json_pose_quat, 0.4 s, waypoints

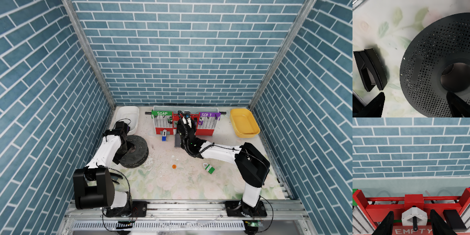R 423 -3 228, 99 -3 -14, -3 -100 0, 50. L 251 358 108, 8 20 -98, 86 -51 -3, 86. Camera -126 60 893, 64 -1 -77, 0 -100 1
{"right": {"position": [0.423, -0.003, 0.228], "rotation": [0.010, 0.755, -0.011, 0.656], "gripper": 0.050}, "left": {"position": [0.251, 0.358, 0.108], "rotation": [0.067, -0.863, -0.492, -0.087], "gripper": 0.086}}

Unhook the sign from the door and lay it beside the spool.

{"right": {"position": [0.424, -0.004, 0.227], "rotation": [0.011, 0.754, -0.012, 0.656]}, "left": {"position": [0.257, 0.352, 0.133], "rotation": [0.056, -0.864, -0.489, -0.105]}}
